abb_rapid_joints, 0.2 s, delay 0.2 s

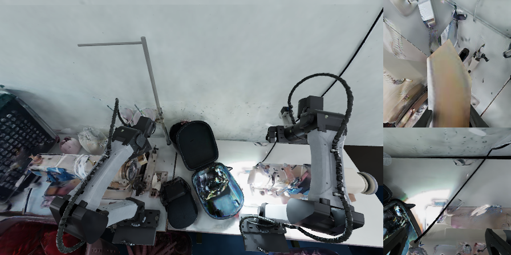R joints -13 77 97 -85 -6 -11, 271 -331 307, 43 1 -90, -1 -100 -1, 93. L joints -16 68 70 -77 -27 -49, 237 298 226, 35 37 -86, 61 -78 -8, 36. Camera -130 22 830, 65 4 -76, 4 -100 -1
T_ROB_R: MoveAbsJ [-12.9,77.2,97.2,-84.8,-6.0,-10.7], vmax, fine, tool0;
T_ROB_R: g_MoveTo 93.2;
T_ROB_L: MoveAbsJ [-15.6,68.2,70.4,-76.6,-26.8,-48.8], vmax, fine, tool0;
T_ROB_L: g_MoveTo 35.9;

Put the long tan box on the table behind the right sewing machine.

T_ROB_L: MoveAbsJ [-28.2,76.5,55.4,-54.5,-28.3,-54.8], vmax, fine, tool0;
T_ROB_L: g_MoveTo 31.4;
